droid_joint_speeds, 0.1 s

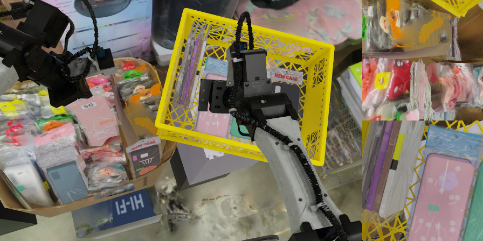R joints 9 86 66 -40 -3 11, 366 -245 138, 48 13 -87, 1 -99 -14, 94. L joints -26 117 109 -71 24 44, 358 55 153, -2 -45 -89, -96 -25 15, 1. Camera 51 -79 928, 30 -8 -95, -3 -100 8

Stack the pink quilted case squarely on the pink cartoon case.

[-0.05, -0.30, -0.33, 0.41, -0.42, -0.44, 0.00, 0.03, 0.11, 0.34, -0.31, 0.16, -0.64, 1.00]
